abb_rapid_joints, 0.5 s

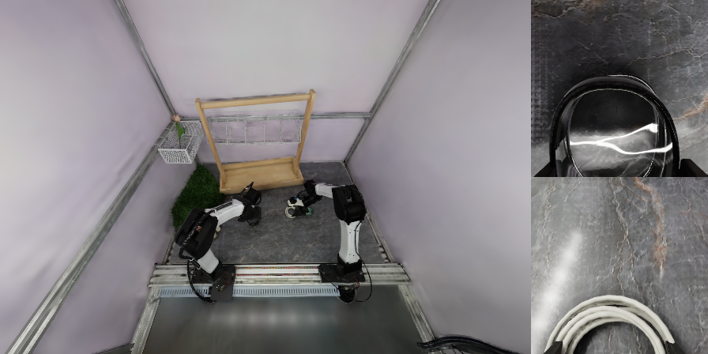R joints 12 126 77 -47 -50 -95, 332 -105 15, -20 74 -65, 97 23 -4, 61. L joints -31 95 55 -34 -1 -32, 287 132 42, 22 -12 -97, 1 -99 12, 71. Camera -103 50 884, 63 1 -78, -1 -100 -1
T_ROB_R: MoveAbsJ [12.0,125.6,77.0,-47.1,-50.2,-94.6], vmax, fine, tool0;
T_ROB_R: g_MoveTo 61.1;
T_ROB_L: MoveAbsJ [-31.3,95.3,55.3,-33.8,-0.8,-31.7], vmax, fine, tool0;
T_ROB_L: g_MoveTo 70.8;

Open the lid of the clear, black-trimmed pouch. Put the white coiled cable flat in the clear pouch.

T_ROB_R: MoveAbsJ [19.1,110.2,66.1,-33.0,-48.5,-72.1], vmax, fine, tool0;
T_ROB_R: g_MoveTo 54.2;
T_ROB_L: MoveAbsJ [-23.5,94.6,43.8,-7.7,32.6,-34.2], vmax, fine, tool0;
T_ROB_L: g_MoveTo 63.9;
